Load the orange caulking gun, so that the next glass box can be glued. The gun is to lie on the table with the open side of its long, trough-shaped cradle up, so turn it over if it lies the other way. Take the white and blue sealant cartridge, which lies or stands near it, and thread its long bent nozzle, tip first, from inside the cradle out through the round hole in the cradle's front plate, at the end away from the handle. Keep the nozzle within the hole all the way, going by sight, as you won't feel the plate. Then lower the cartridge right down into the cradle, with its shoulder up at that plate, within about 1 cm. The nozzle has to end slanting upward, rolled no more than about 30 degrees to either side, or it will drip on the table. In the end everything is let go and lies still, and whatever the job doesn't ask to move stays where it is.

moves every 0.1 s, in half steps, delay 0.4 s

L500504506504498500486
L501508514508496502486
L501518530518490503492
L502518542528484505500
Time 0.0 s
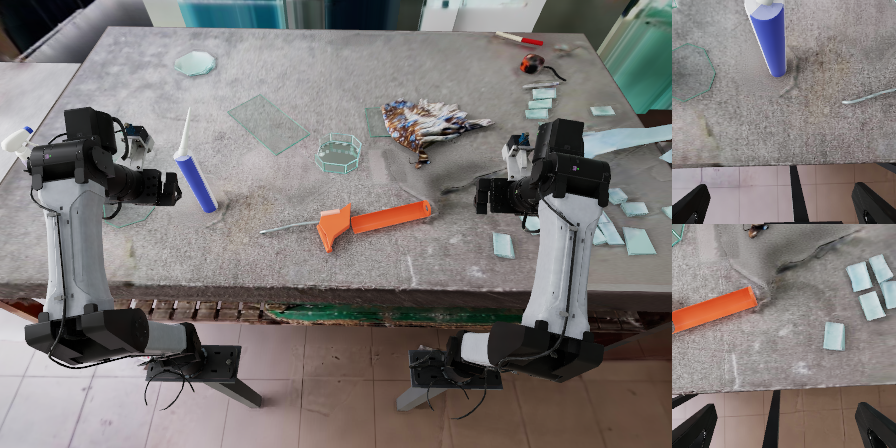C558 R586652361507588547600497492095 L406648364502589545600500496094

L501520560540478506500
L497516578550472508500
L494518592556470508500
L490514601562468507500
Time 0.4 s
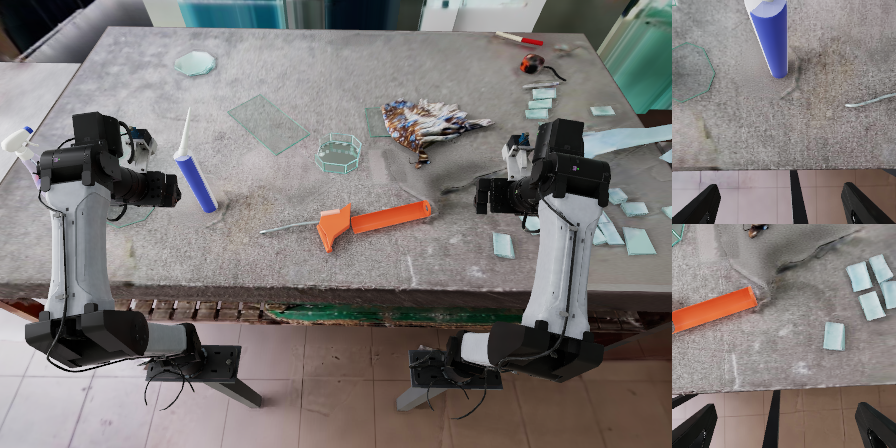C558 R586652361507588547600497492095 L406654366500588547600500498080

L488512601564466509500
L488508601566466509500
L488486581556472506500
L485482577556472506500
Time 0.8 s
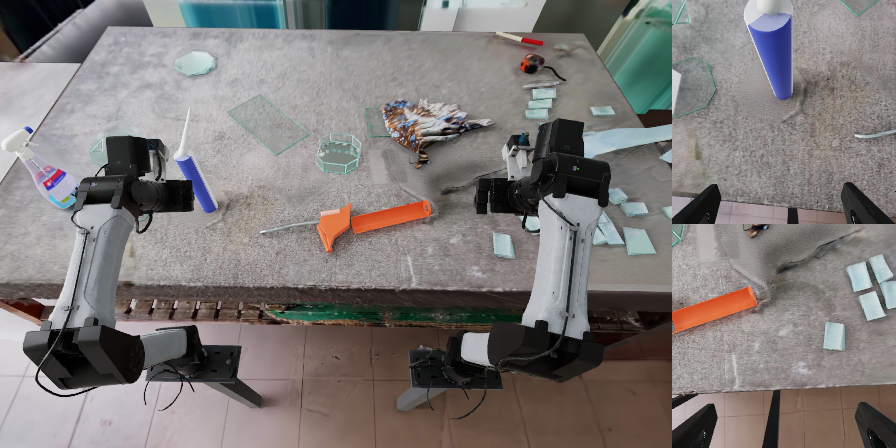C558 R586652361507588547600497492095 L408665374491579561600504509080

L487484575554474504500
L493504568546476504500
L492498550534482502500
L492484544534484502500
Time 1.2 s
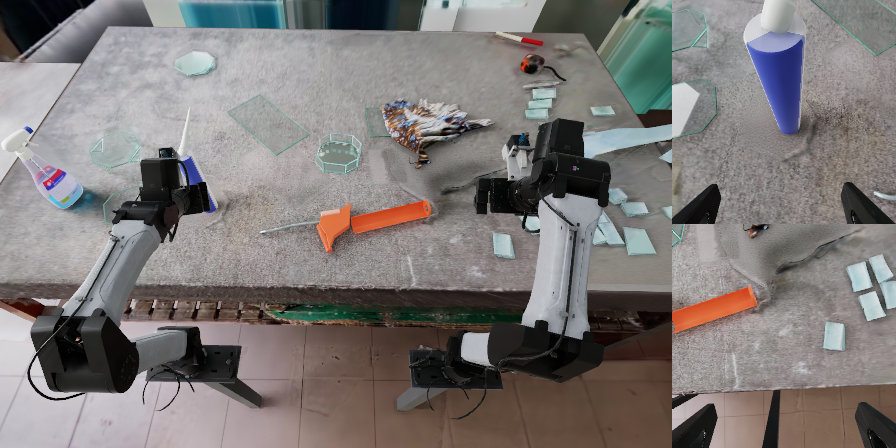C558 R586652361507588547600497492095 L408672383480564575597505522080

L494478538534486502500
L498490534530488503500
L497498530524488501500
L497494526522490501500
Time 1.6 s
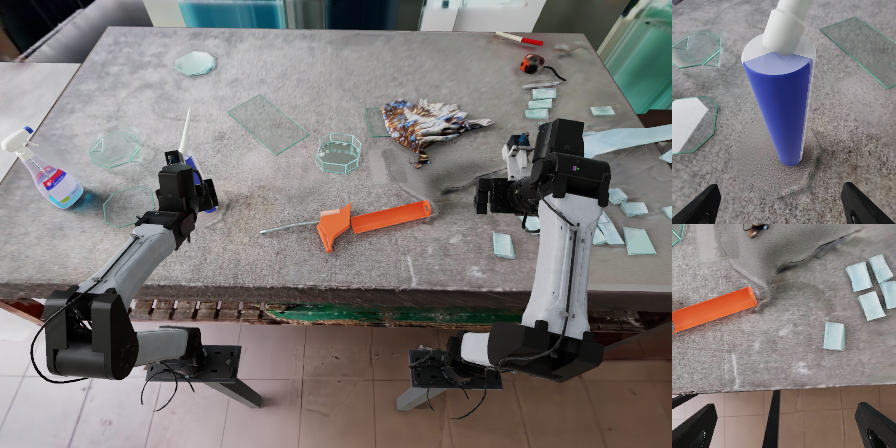C558 R586652361507588547600497492095 L408677390472552581595504530080

L497488520520492501500
L499490518518492501500
L499494518516492499500
L501498518516492499500
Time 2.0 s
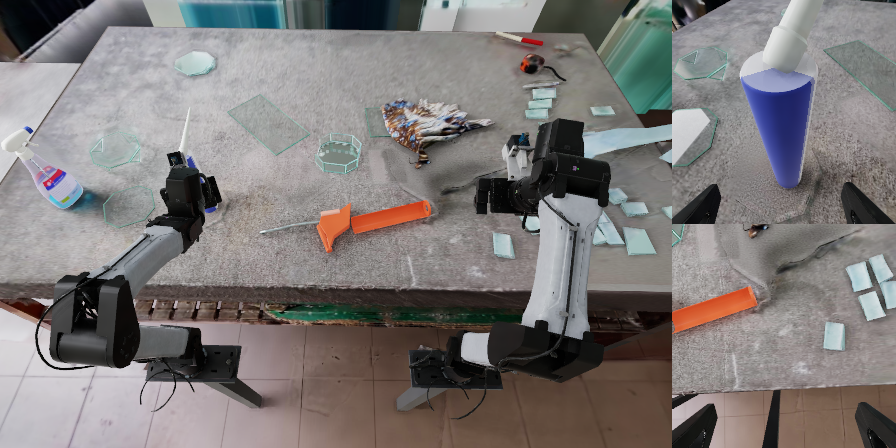C558 R586652361507588547600497492095 L408680394468544584594502535080

L499498514512494499500
L500494508510496500500
L498490506508496500500
L500492504506498500500
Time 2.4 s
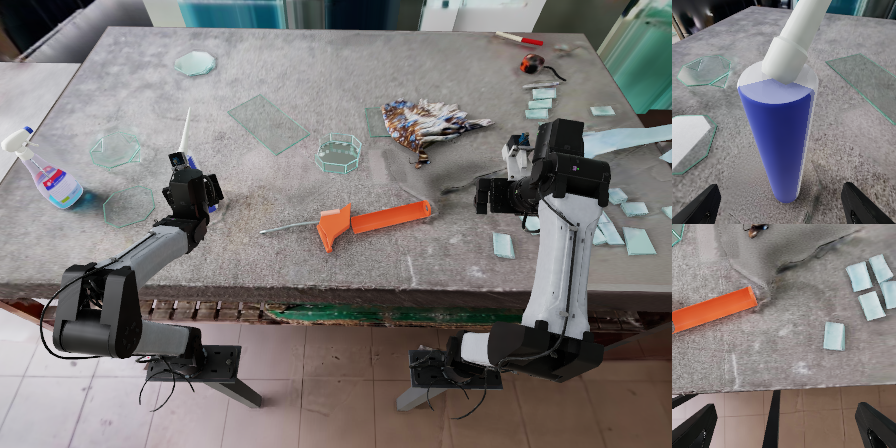C558 R586652361507588547600497492095 L408680396465539585593501537080

L500496502
hold
hold
hold
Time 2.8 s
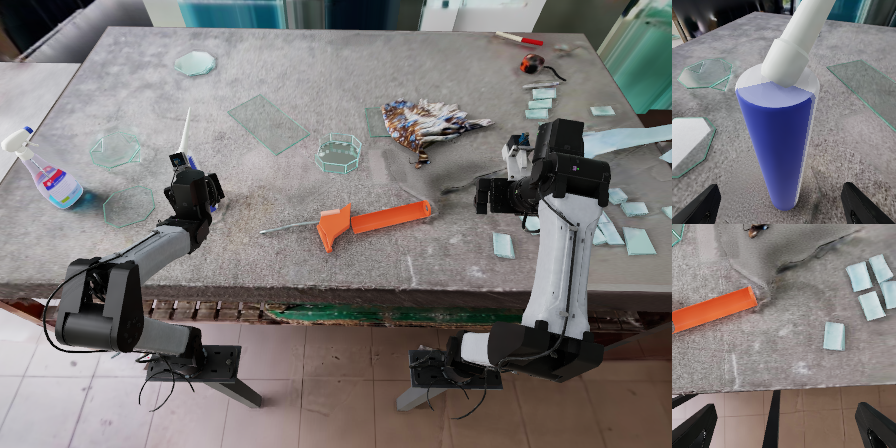C558 R586652361507588547600497492095 L408680396464537586592500538080

hold
hold
hold
L501498512502502500500
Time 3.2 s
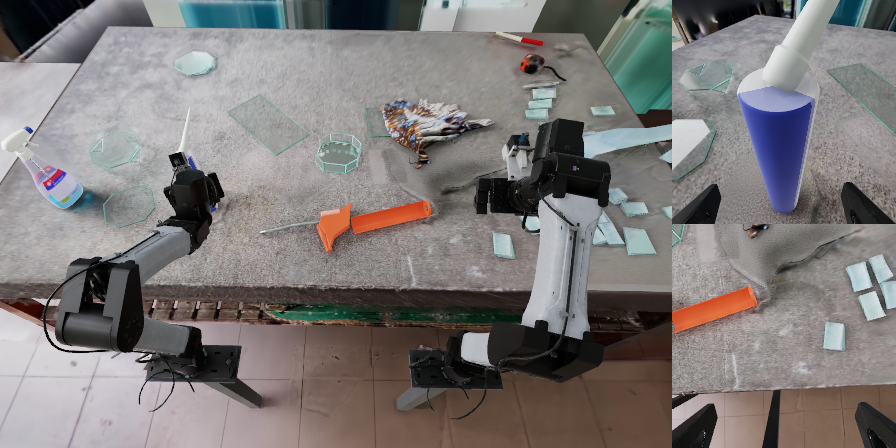C558 R586652361507588547600497492095 L408680397464536586592499539080

L499494522504504502500
L494500536504504502500
L488498547506506502500
L482494557508506502500
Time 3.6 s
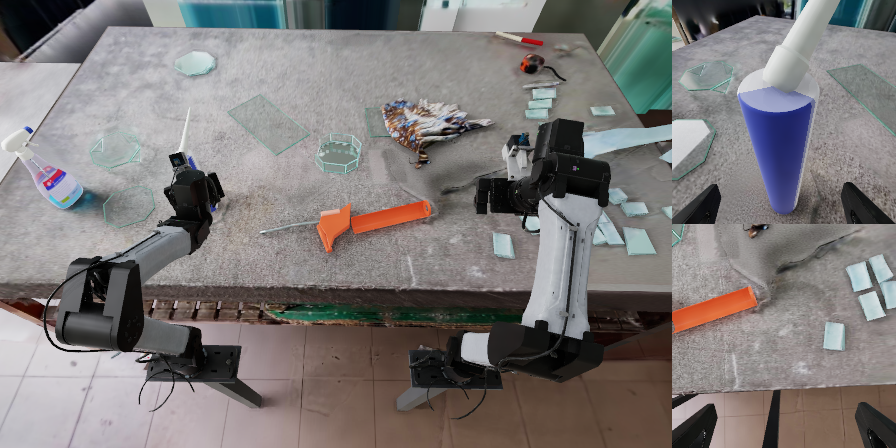C558 R586652361507588547600497492095 L408680397464536586592499539080

L475486561510506502500
L478480557510506502500
L482478553510506502500
L488478539508504502500
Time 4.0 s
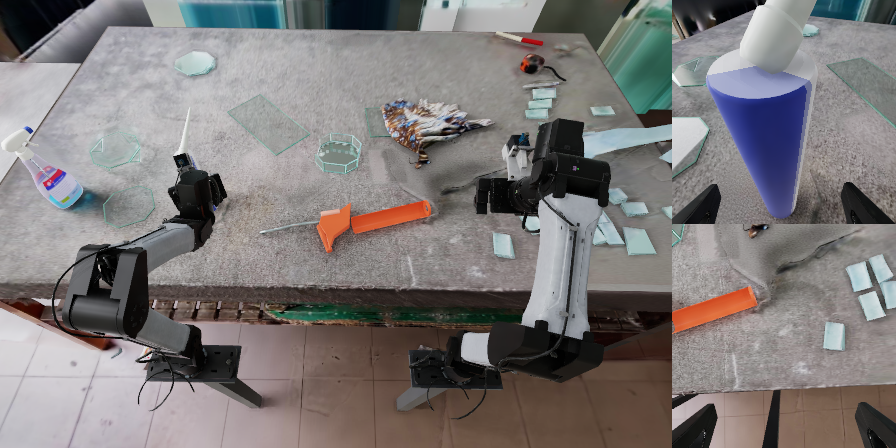C558 R586652361507588547600497492095 L407685401465538586592500538080

L489480529506502502500
L493480516
L492480510
L492478508
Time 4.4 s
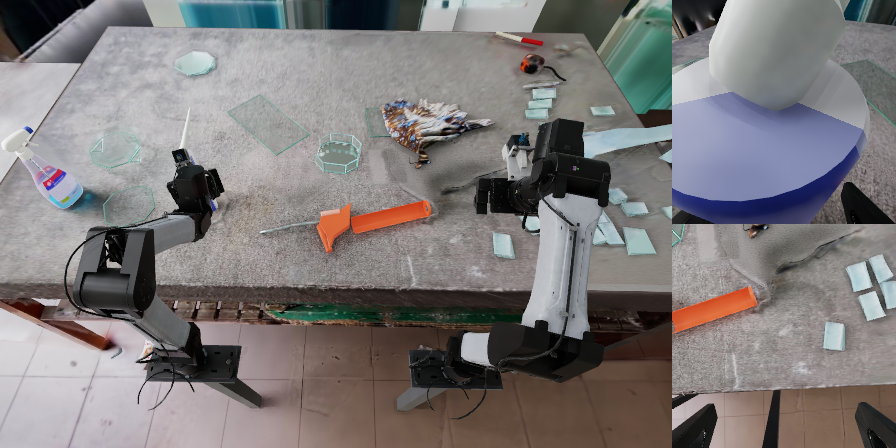C558 R586652361507588547600497492095 L404687407465537586592499538080

L492480508
L492480508502502502460
L492480508502502502460
L492480508502502502468
